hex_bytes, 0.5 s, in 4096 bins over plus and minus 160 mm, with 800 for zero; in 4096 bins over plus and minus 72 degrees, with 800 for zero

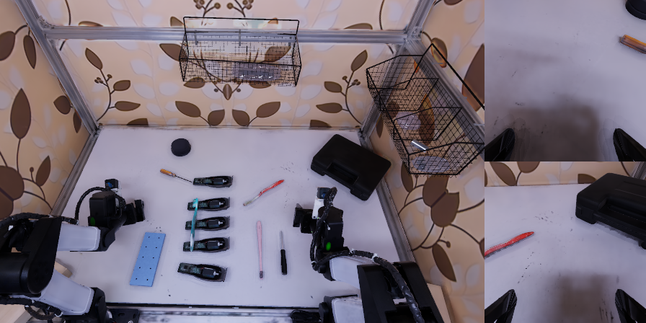R 225 788 461, 4 44 89, 100 2 -5, 93. L -384 834 492, -6 64 76, 99 -7 14, 93. Camera 862, 0 77 64, 100 0 0

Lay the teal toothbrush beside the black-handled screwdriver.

8144177788186BA7E1262800800800800800800000
